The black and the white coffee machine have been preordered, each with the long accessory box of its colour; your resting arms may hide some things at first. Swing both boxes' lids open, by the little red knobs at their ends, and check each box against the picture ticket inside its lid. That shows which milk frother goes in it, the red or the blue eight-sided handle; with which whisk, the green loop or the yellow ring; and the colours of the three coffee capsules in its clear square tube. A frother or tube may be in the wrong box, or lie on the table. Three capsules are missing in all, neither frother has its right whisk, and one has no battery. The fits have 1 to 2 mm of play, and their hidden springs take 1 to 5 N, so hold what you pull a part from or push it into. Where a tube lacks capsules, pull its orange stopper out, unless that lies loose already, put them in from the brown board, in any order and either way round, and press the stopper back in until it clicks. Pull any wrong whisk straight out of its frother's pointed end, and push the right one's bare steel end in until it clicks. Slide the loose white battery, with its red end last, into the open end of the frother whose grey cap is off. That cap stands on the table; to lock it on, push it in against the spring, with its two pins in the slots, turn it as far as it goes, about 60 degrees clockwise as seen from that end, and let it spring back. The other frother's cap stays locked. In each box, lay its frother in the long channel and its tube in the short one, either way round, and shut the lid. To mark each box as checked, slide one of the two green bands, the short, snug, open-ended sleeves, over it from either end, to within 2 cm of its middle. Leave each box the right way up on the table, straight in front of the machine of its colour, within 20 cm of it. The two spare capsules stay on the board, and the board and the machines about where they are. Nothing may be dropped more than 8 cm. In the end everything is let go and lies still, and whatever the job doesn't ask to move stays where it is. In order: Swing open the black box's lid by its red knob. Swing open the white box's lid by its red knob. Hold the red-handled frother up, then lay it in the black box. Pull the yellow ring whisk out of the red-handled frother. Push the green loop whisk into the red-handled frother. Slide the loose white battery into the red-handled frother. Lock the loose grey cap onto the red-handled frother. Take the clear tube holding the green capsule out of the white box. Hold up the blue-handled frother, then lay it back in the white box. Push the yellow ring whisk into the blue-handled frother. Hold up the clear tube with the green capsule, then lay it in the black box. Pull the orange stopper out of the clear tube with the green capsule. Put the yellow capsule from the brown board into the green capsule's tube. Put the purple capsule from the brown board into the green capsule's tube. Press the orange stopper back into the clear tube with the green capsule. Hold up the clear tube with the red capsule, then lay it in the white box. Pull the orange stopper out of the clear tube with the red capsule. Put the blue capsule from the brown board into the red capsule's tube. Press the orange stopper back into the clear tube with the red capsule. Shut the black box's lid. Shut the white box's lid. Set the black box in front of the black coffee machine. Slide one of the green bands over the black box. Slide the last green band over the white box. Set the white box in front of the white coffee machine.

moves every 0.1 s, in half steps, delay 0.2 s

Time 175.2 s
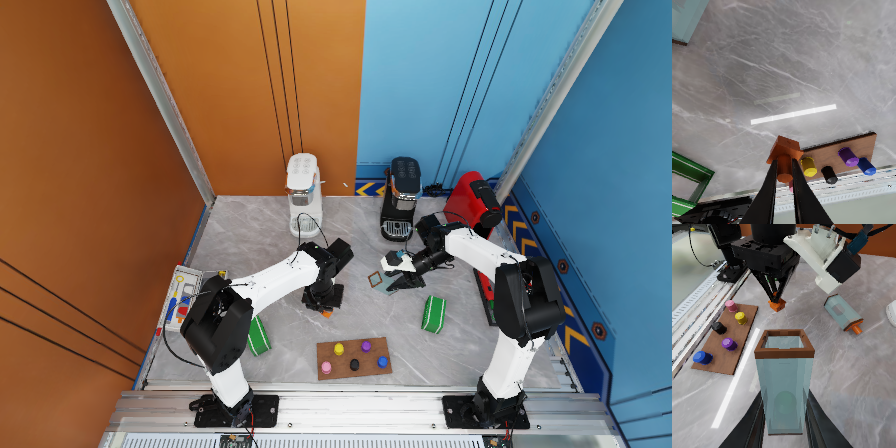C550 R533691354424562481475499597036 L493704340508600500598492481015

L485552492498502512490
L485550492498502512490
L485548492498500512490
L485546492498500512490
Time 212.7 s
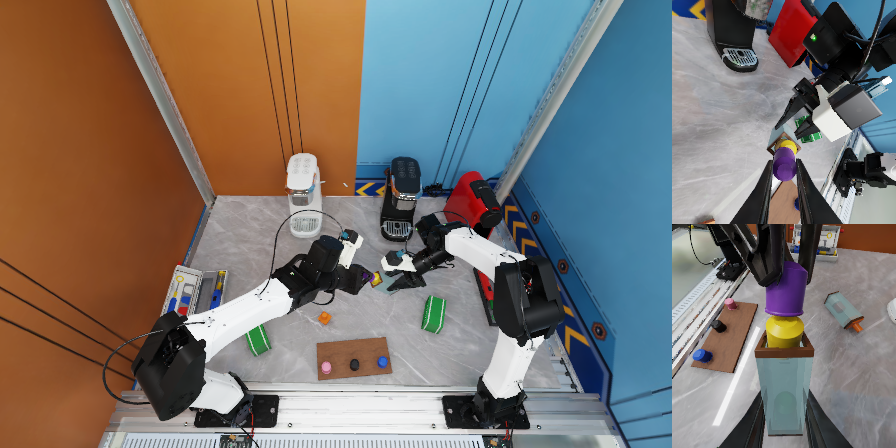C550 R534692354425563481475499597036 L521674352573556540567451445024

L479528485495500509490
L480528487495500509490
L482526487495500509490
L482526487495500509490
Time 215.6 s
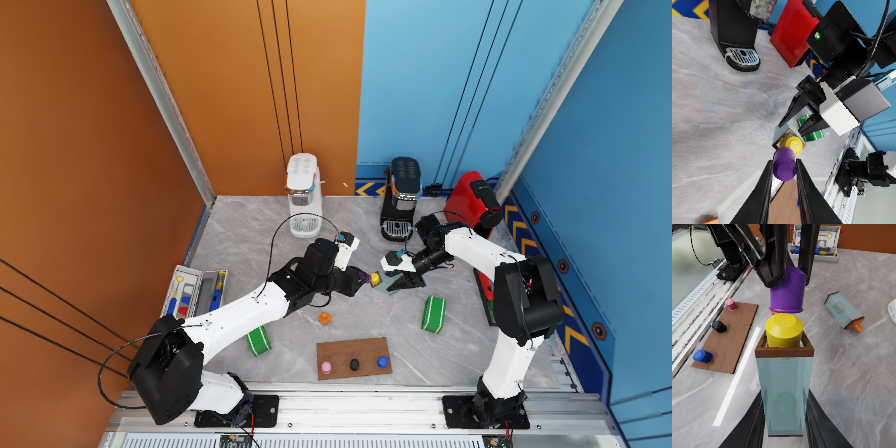C550 R533691354423561481475499597036 L518678351572557540569451446024

R511514504503500491490 L492504491
R522536509501502482490 L502474502509502494490
R524540510502502477490 L505466505513502492490
R522540511500502478490 L505466505511502492490
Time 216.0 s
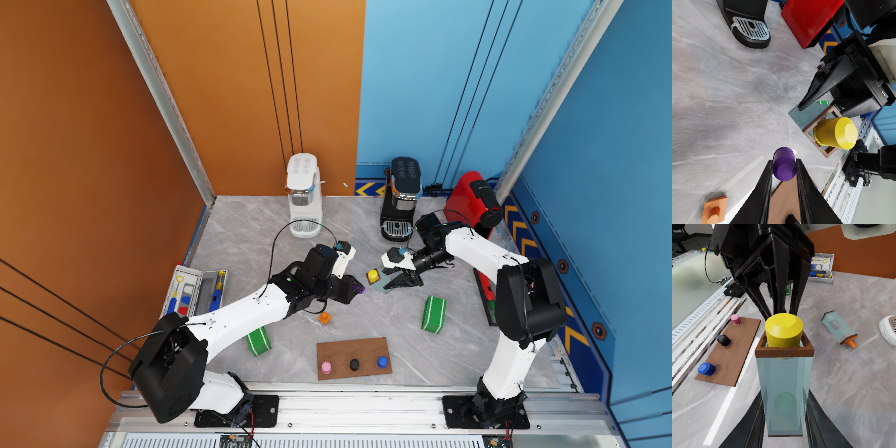C550 R530686353419555480474497597036 L516684348568564536571452449024

R520540509501502480490 L505466505511502492490
R517536507501502482490 L505470505509502492490
R515530506501502484490 L505478505507500495490
R513522504502502488490 L505488505
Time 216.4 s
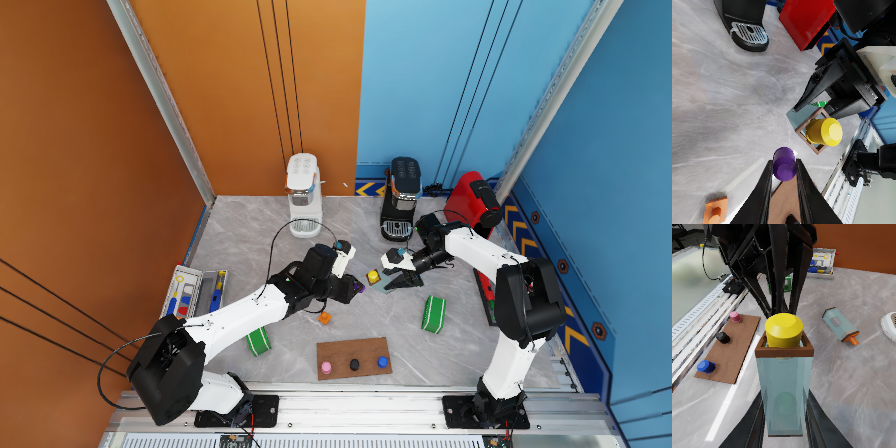C550 R532689353422559480474499597036 L516681349570561537570453446024

R509514503501500492490 L503494504
R507510503 L500496502
R502504502
hold
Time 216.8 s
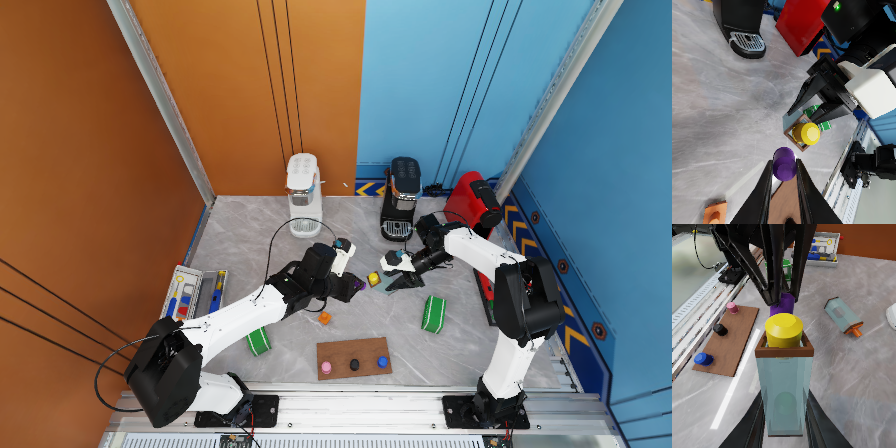C550 R533691353424562480474499597036 L516680349570560538570453446024

R500494500
R500494500
R500494500
R500494498
R498494498
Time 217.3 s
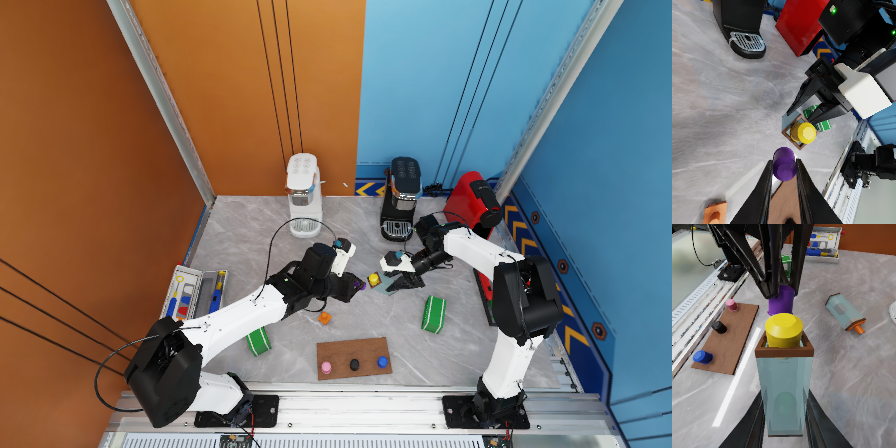C550 R533692354425563480474499597036 L516680349570560538570453446024

R498496498
R498496498
R498496498
R498496498
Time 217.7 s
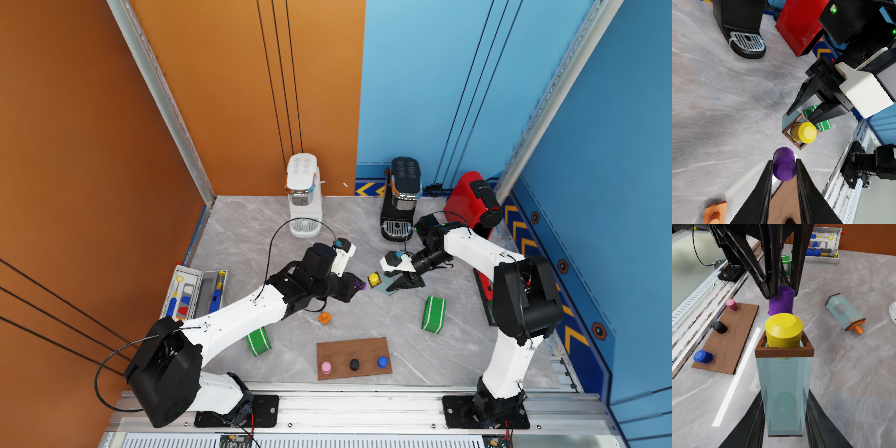C550 R533692354425563480474500597036 L516680349571560538569453446024

R498496498
R498496498
R498496500
L490516473498504514490
L480530449499506531490
L478530449499506531490
L469538444498506539490
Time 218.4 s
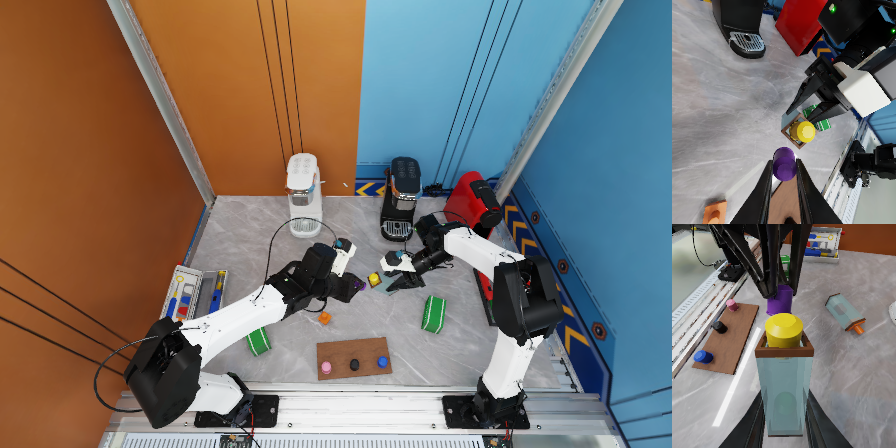C550 R533692354425563480474500597036 L516681346569562537570455445024

L458548442497506545490
L464546451498504539490
L459548444497506543490
L454552441498504549490
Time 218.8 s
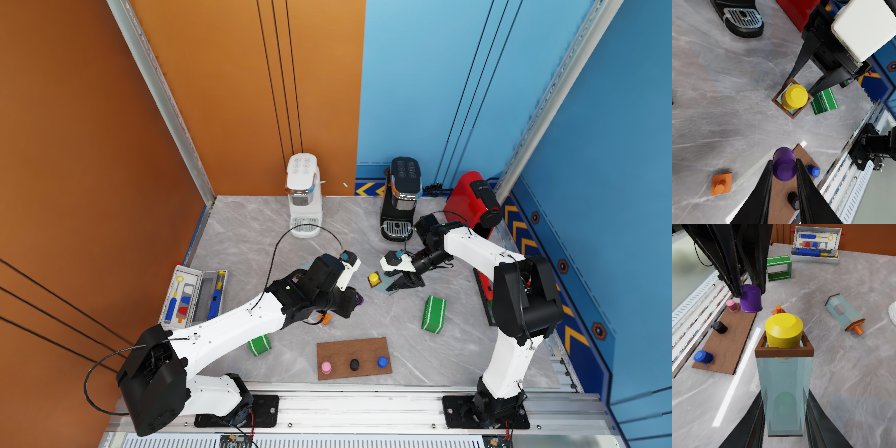C550 R533691354425563480474499597036 L514684336560573533573466441024

L460546450499504543490
L456552450499504543490
L452560451499502543490
L452562453500502540490
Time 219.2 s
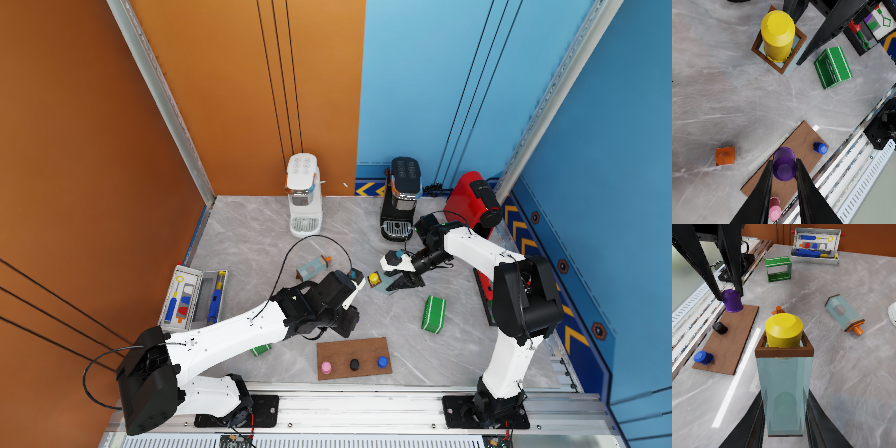C550 R533691354424562480474499597036 L511689327548582530575479438024

L456578454498500537490
L454592469497496533490
L455596475497494529490
L463588482498496525490
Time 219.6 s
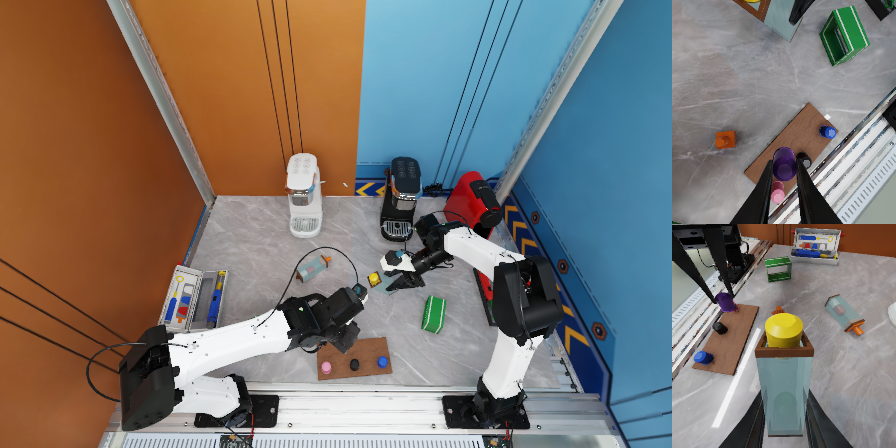C550 R533691354424562480474499597036 L508696320538587530575490434024

L474566490499496518490
L481556497500496512490
L486552500500496510490
L482556499500496510490
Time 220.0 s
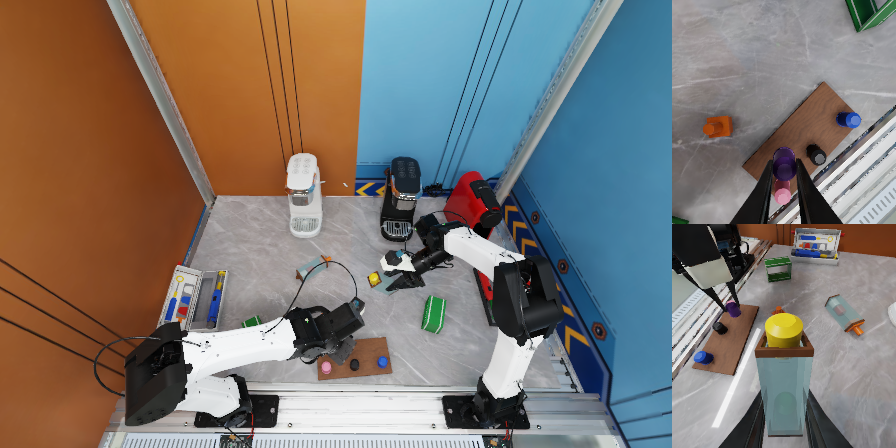C550 R533691354424562480474499597036 L505704318532590529575494434024

L481554497500496510490
L481550497500496510490
L483546497500496510490
L484546499498496511490
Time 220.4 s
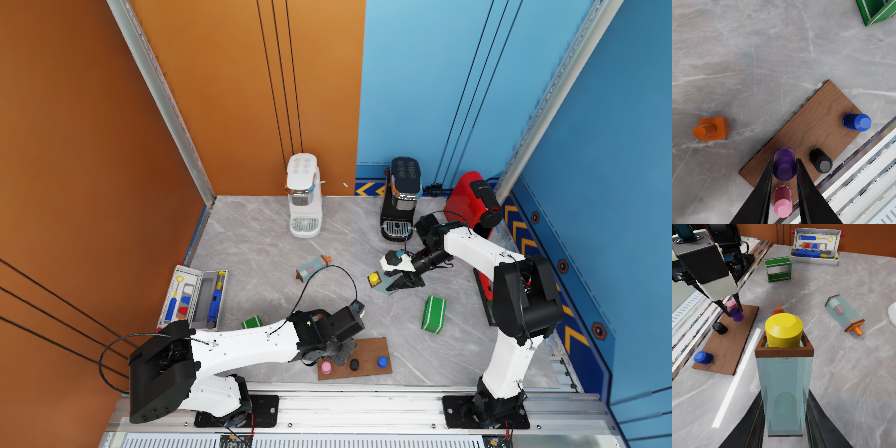C550 R533691354424562480474499597036 L505708318532590530576495435024

L481546497498498511490
L479542497498498511490
L477538498498498511490
L479534497498498511490
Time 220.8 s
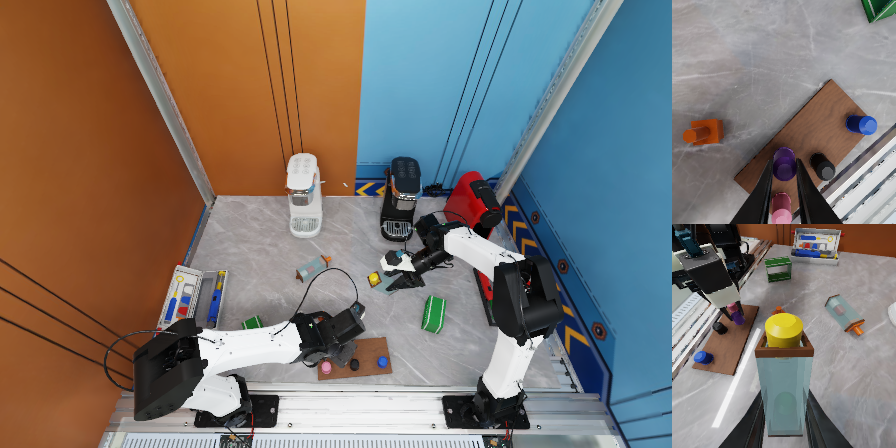C550 R533691354424562480474499597036 L506710318532590530576495435024

L477534496498498511490
L475534496498496512490
L475534496496496513490
L477528496498498511490
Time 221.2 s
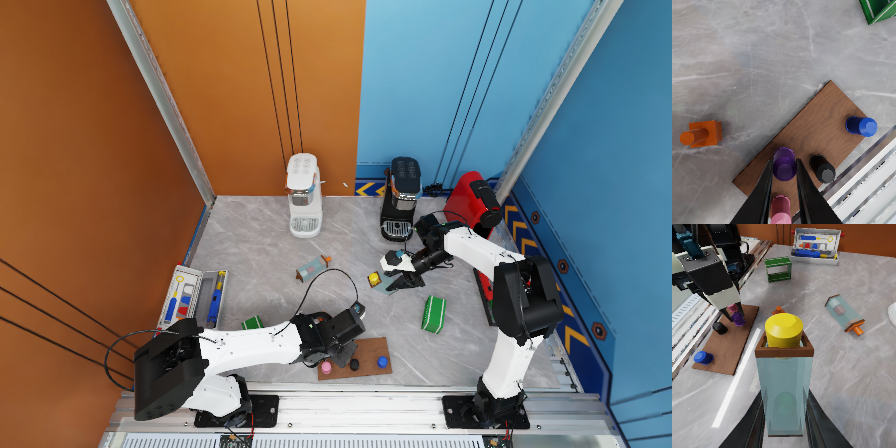C550 R533691354424562480474499597036 L505711318531590530576495435024

L486516498499498506490
L492506499
hold
hold
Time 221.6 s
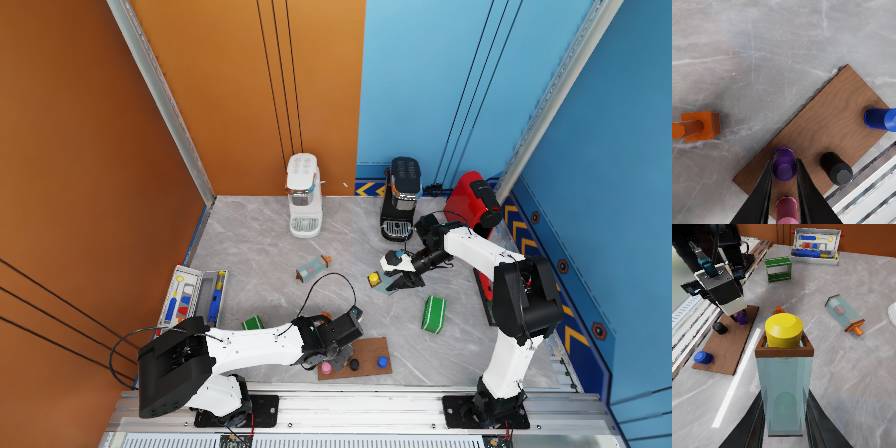C550 R533691354424562480474499597036 L503714317528592529576498435024

hold
hold
L500500500500500500519
L500500500500500500519
L500500500500500500517
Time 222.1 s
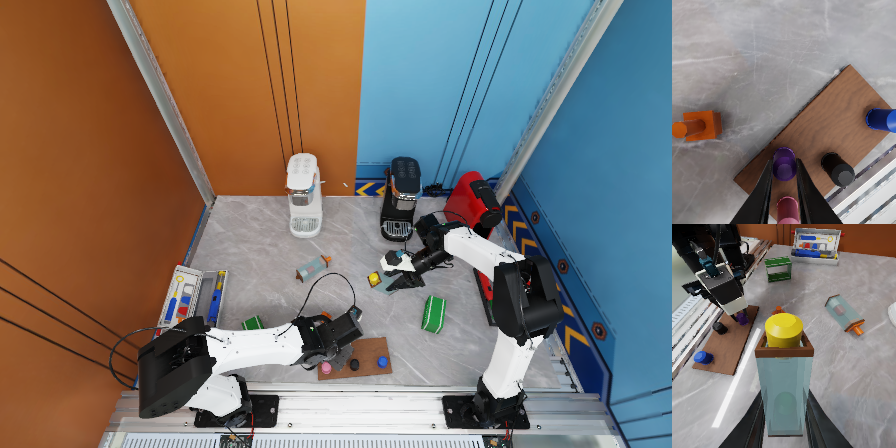C550 R533691354424562480474499597036 L503714317528591530576498436025

hold
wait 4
L500472502
L500444502
L509414519505512491500
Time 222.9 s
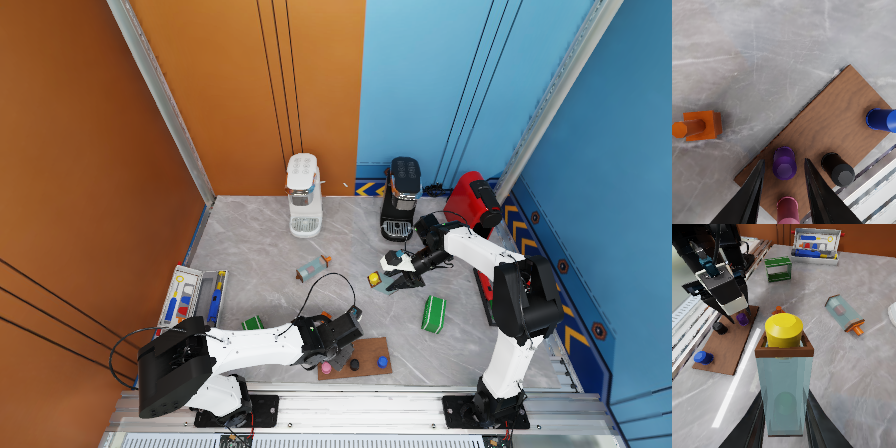C550 R533691354424562480474499597036 L503714317527592529577498436041

L516394536510522484500
L516398548513532480500
L520410549515542479500
L526416547515550477500
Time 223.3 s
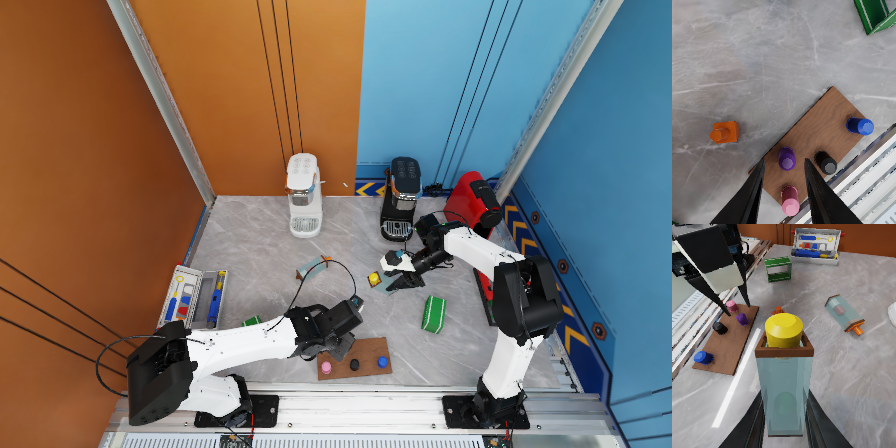C550 R533691354424562480474499597036 L505701324534588533574496433041

L532412548518554475500
L542402548519556469500
L548394549523558466500
L550392549523558464500
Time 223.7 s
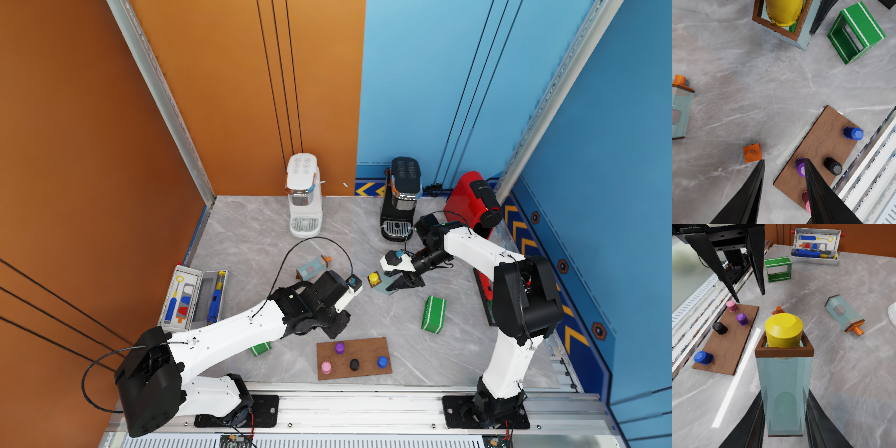C550 R533691354424562480474499597036 L505691333546583532562496422041

L550394549525558464500
L556408546523558466500
L562416543523558466500
L563446526518546473500
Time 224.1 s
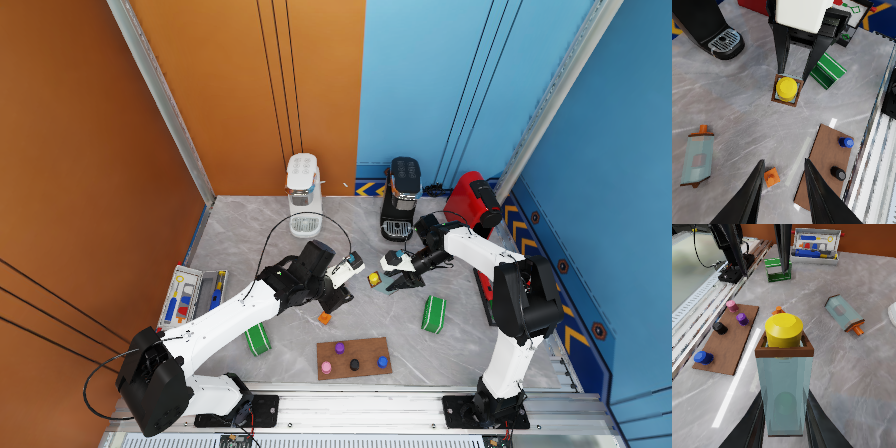C550 R533691354424562480474499597036 L510677345564572527542496409041

L558468511513534480500
L548484498510524484500
L544484499508518487500
L540480500508514487500
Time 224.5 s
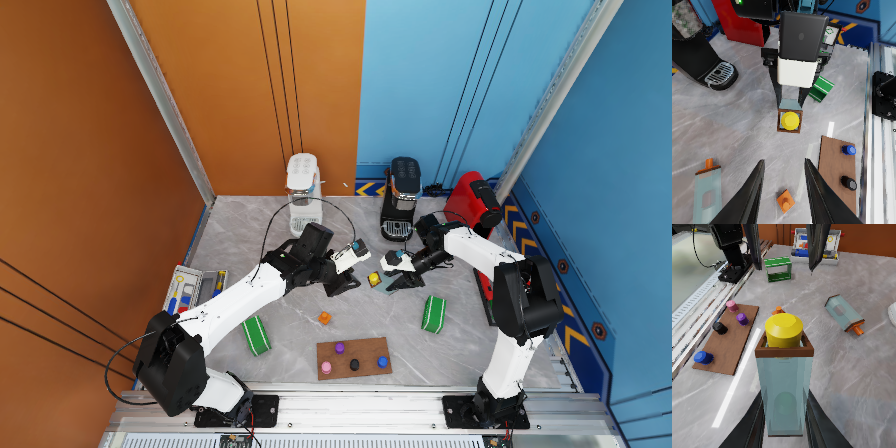C550 R533691354424562480474499597036 L515676349571567522532497405041

L538482500506512487500
L536482500506510489500
L536484500506510489500
L535486501504510489500
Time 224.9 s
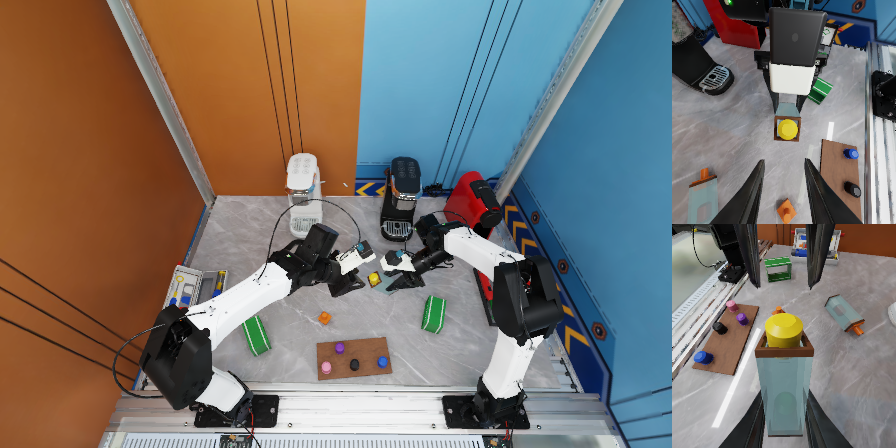C550 R533691354424562480474499597036 L517677349572567521530498405041

L529482501504508489500
L522480500504506489500
L520476499504506489500
L520476499504506489500
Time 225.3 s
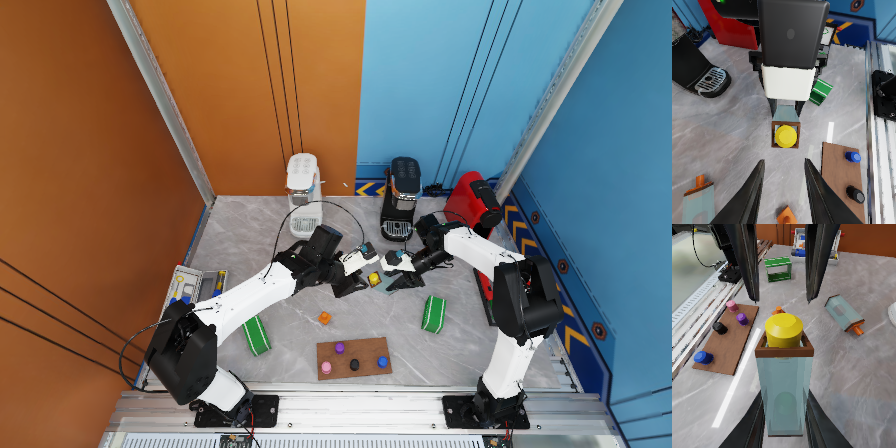C550 R533691354424562480474499597036 L519678349572566520529498404041

L518478497505508491500
L518478497505508491500
L516480497503506491500
L514482498503506493500
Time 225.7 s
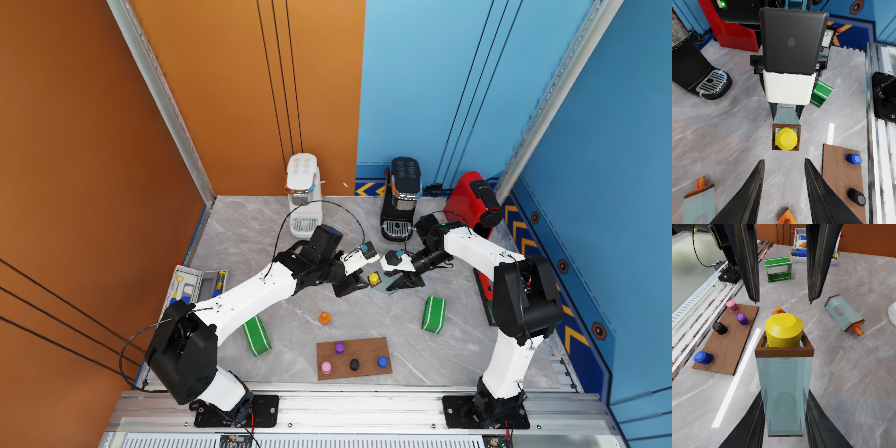C550 R533691354424562480474499597036 L520677349573565521528498404041

L508486499501504496500
L504492499
hold
hold
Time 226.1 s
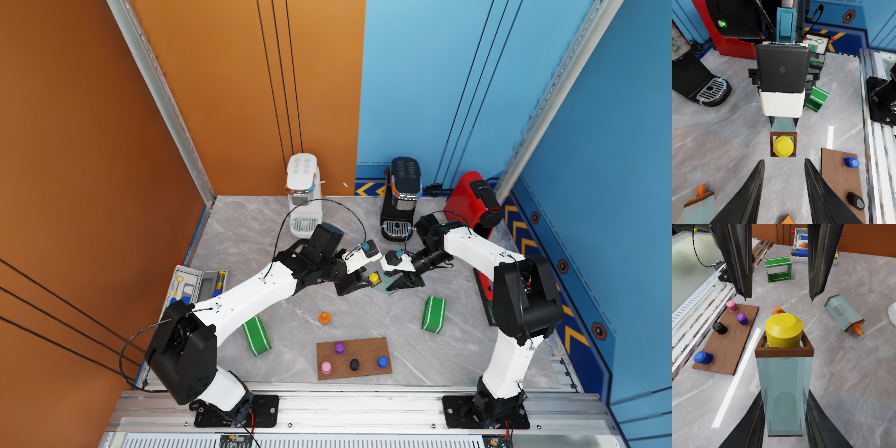C550 R533691354424562480474499597036 L522675349576562520526499404041

L498504498
L498504500
L498504500
L498504500
L498504500
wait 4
L502506502
L507512503
L511516504
L513516506
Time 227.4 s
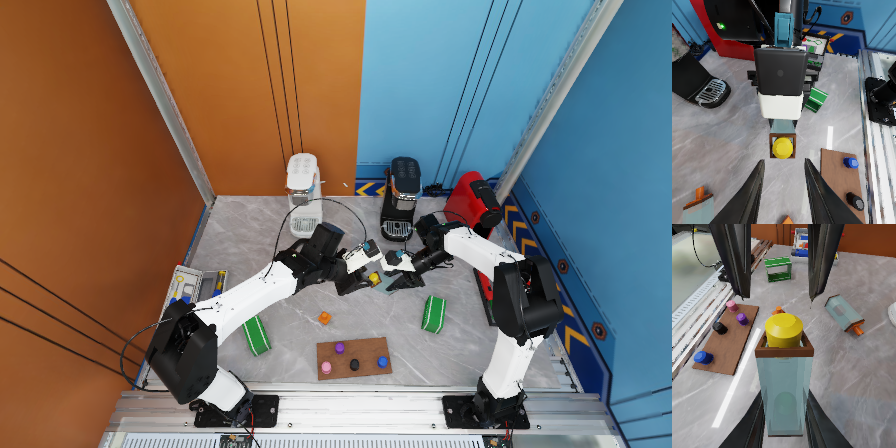C550 R533691354424562480474499597036 L522676349575563519526498403041

L515512508
L516510510
L512506510
L512508510504498497500
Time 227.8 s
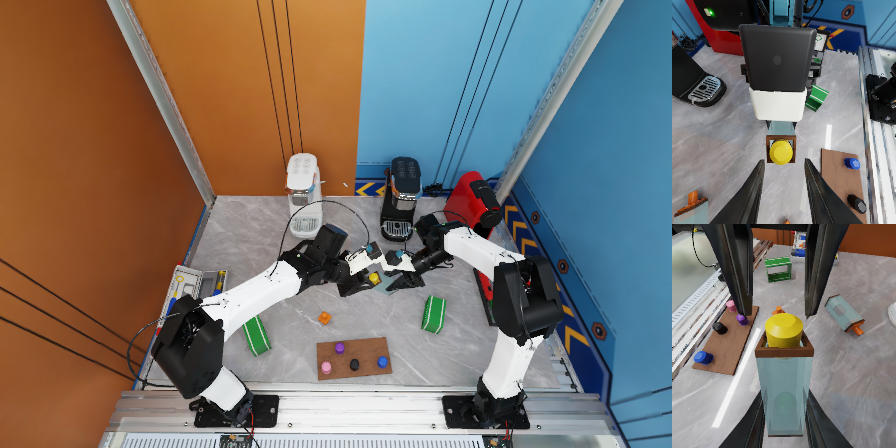C550 R533691354424562480474499597036 L524679349575564517525497403041

L512508512506496497500
L510508511
L507506507
L501508506
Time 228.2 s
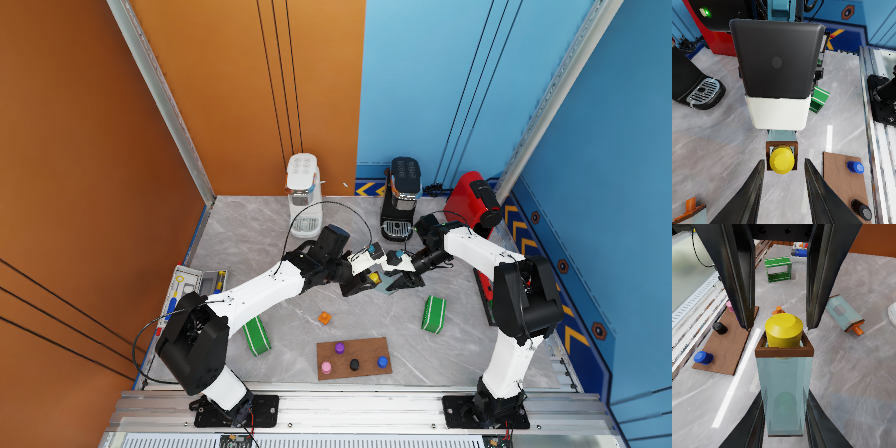C550 R533691354424562480474499597036 L525679350576563518524499403041

L499510504
L499510504
L498512502
L498512502
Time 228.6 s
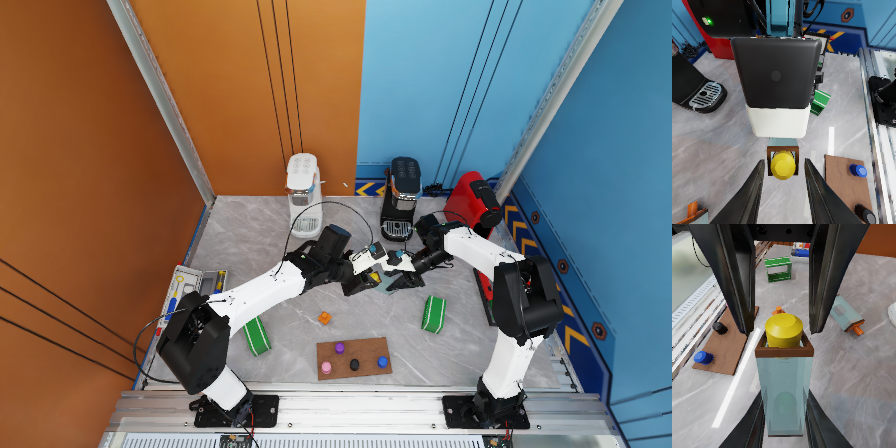C550 R533691354424562480474499597036 L526678351576562519525500403041

L498510500
L498504500
hold
hold
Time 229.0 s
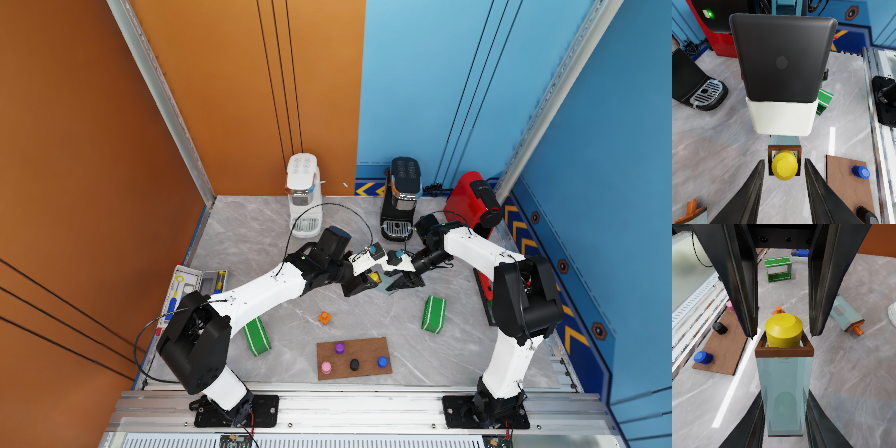C550 R533691354424562480474499597036 L526680351576562520526500403041

hold
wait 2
L500500500500502500460
L500500498500502500460
L500500500500502500477
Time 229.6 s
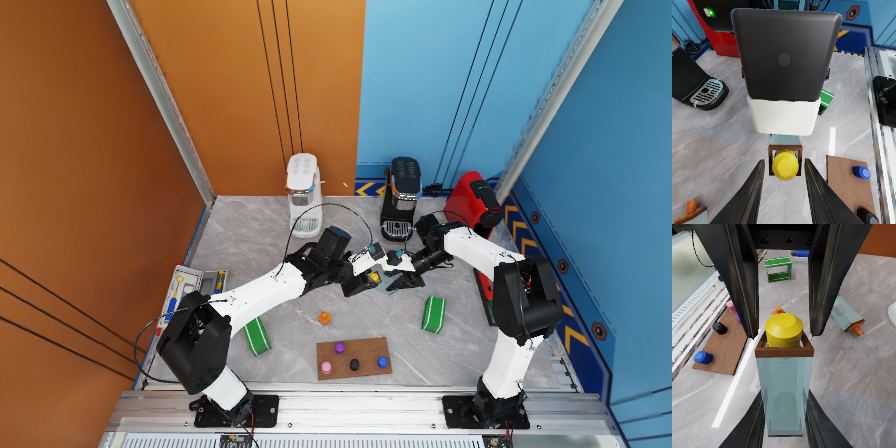C550 R533691354424563480474499597036 L526680351576562520526499403024

L500500500498500500477
L500500500498500500477
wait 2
L500498500504500485490
L498496500507502468490
L500496498511502458490
R498496498 L497492496511502456490
